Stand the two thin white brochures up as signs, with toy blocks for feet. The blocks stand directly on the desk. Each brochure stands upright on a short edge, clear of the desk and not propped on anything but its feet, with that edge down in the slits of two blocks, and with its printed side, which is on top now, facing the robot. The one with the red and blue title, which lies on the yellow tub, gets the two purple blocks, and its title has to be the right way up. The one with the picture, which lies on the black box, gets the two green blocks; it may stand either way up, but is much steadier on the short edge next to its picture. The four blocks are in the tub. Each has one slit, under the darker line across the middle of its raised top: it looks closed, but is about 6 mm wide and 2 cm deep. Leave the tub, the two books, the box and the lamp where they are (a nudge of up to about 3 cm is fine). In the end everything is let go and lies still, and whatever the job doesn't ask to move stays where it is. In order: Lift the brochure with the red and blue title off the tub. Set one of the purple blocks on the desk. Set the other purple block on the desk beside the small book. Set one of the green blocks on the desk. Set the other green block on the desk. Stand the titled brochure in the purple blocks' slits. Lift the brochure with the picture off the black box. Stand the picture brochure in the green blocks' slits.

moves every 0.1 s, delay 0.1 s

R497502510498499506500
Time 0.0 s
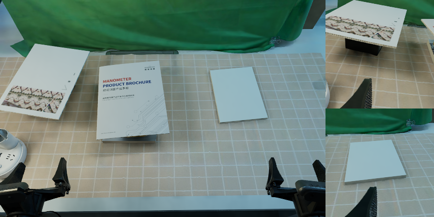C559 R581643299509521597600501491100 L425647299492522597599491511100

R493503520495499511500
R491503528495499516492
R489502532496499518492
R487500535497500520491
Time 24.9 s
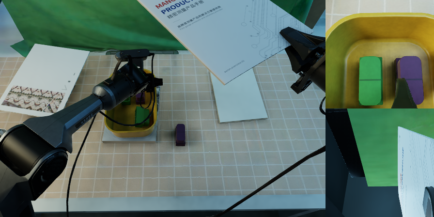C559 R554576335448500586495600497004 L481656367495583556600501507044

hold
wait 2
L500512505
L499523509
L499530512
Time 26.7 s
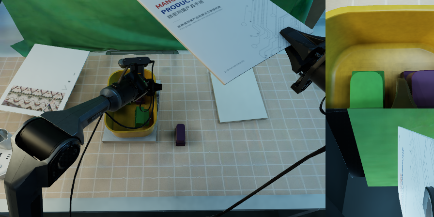C559 R554576335448500586495600497004 L480670373496582557600501506042

L499508500499499500495
L499507499
L499507499
L499507499
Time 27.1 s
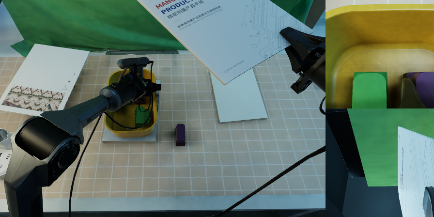C559 R554576335448500586495600497004 L480670374496582557600500506035

L500506499499500501478
L500505499499500501478
L500503499500500500488
L500502499500500500488
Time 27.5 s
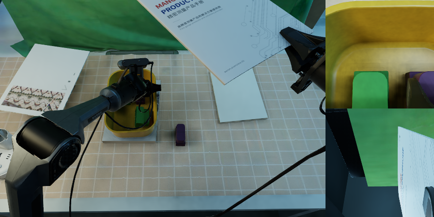C559 R554576335448500586495600497004 L479671374496583556600500507025

L500502499500500500488
L500502499
L500502499
L500502499
L500502499
L500502499
L500502499
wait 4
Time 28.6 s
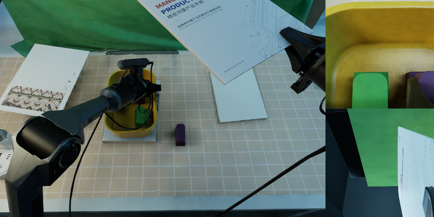C559 R554576335448500586495600497004 L479671374496582557600500507025

hold
L499479502500499501490
L499457504
L500436503
L502420501
L517421492503501498490
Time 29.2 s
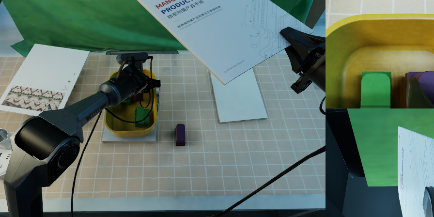C559 R554576335448500586495600497004 L479664374493584554600503509025

L530429483502502498490
L540451477502502497490
L542468477502502497490
L540479479503501497490
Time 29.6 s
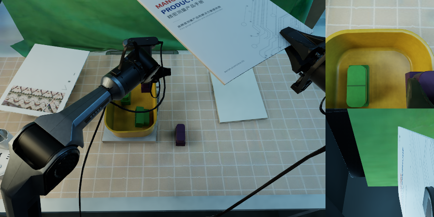C559 R554576335448500586495600497004 L488648369494584554600502506025

L538486481503500498490
L537493482503499498490
L537497483503499498490
L537500483503499498490
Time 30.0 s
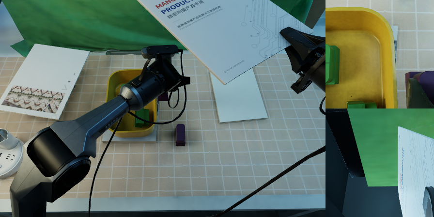C559 R554576335448500586495600497004 L501648361496584554600501505025

L536501484503499498490
L536502484503500498490
L535502483503500498490
L535503483503500498490
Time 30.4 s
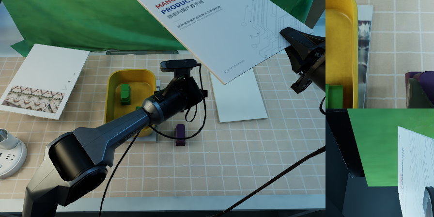C559 R554576335448500586495600497004 L513654354496584554600502505025

L535503483503499498490
L535503483503499497490
L535504482503499497490
L534504482503499497490
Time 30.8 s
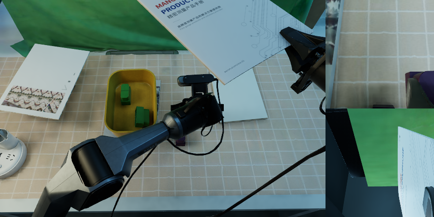C559 R554576335448500586495600497004 L524661347497584554600501505025

L533506482503499498490
L531506483503499498490
L527505485503499498490
L520500490503499497490
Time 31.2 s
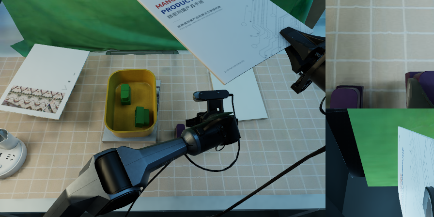C559 R554576335448500586495600497004 L534668340497584554600501505025

L513499496503499498490
L508499501503499498490
L506499503503499498490
L505498502503499498490
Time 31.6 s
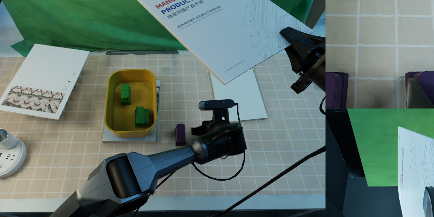C559 R554576335448500586495600497004 L537673337496584554600502505025

L505497502502499498490
L506496501
L506497501
L507496502
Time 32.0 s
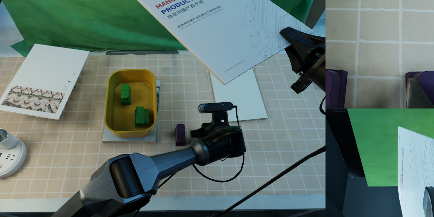C559 R554576335448500586495600497004 L537677337494584554600502507025

L507499501502500499490
L506498501
L505498500
L504498500
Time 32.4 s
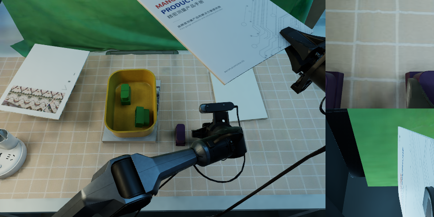C559 R554576335448500586495600497004 L538677338495583556600502507025

L503498500
L503498499
L503498499
L503498499
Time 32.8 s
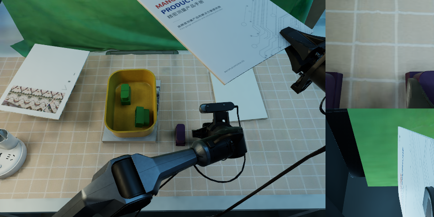C559 R554576335448500586495600497004 L538677338495583556600501507025

L502498499
L502498499
L501498499
L501498499
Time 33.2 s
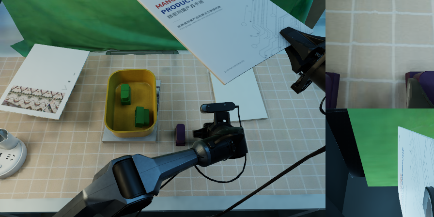C559 R554576335448500586495600497004 L539677338495583556600501507025

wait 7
L499498501500500499530
L499497501500500499530
L499484501500500499520
L499470501
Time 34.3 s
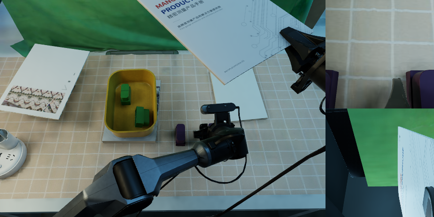C559 R554576335448500586495600497004 L539677338495583556600501507051

L495456503501506499500
L491446505502511499500
L484455507501516503500
L478470511499519508500
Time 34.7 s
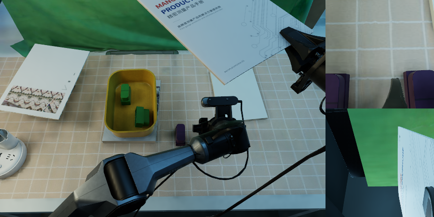C559 R554576335448500586495600497004 L538668337497583555600502502054

L474482512498521511506
L472486512497521512506
L472486511498521511505
L473485510498521511500
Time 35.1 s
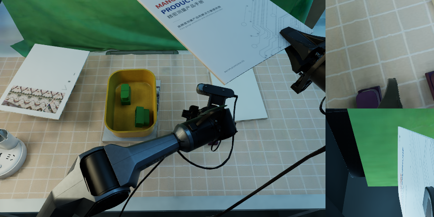C559 R554576335448500586495600497004 L529660339499586552596514478060

L473485509498521511500
L473485509498521511500
L471485509498522511500
L470486509498522511500
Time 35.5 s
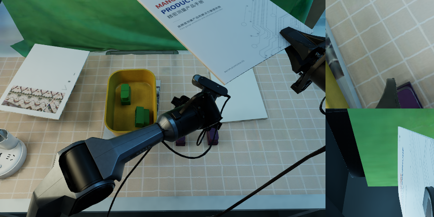C559 R554576335448500586495600497004 L521657341499588548585525455061

L469486509498521511506
L469487508498521510506
L468487507498521511505
L467488506498521511500
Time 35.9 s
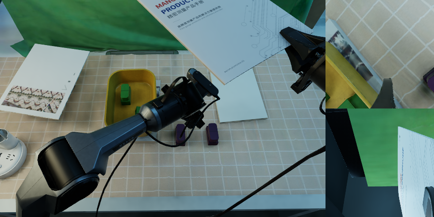C559 R554576335448500586495600497004 L512654343499590544568533434067

L466489506497521511500
L466490506497521511500
L466492505497521511505
L466494505497521512505
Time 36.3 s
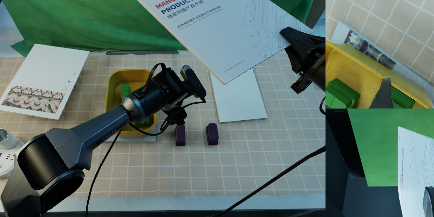C559 R554576335448500586495600497004 L502651345498591541545537419070

L468498505497521512500
L468500505497521512500
L477499503498514508500
L480500503498512507500
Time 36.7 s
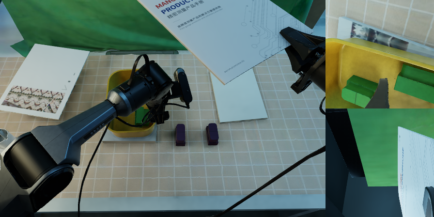C559 R554576335448500586495600497004 L493652346495593537519537409073

L481501503498511506500
L480502503498512507500
L484500503499508505500
L486500503499506504506
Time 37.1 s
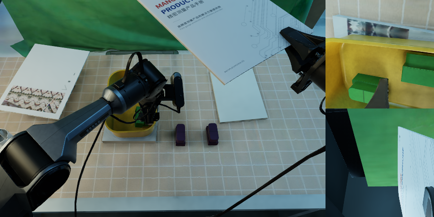C559 R554576335448500586495600497004 L488653347493593535504535407073

L487499502500505503506
L486500502499506504500
L486501503499507504500
L487500503500507504500
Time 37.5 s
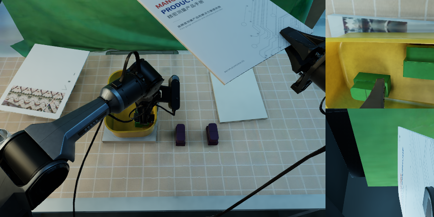C559 R554576335448500586495600497004 L486654347492594534495534406079

L487501503500506504500
L490499503500503503500
L493497503
L494497503
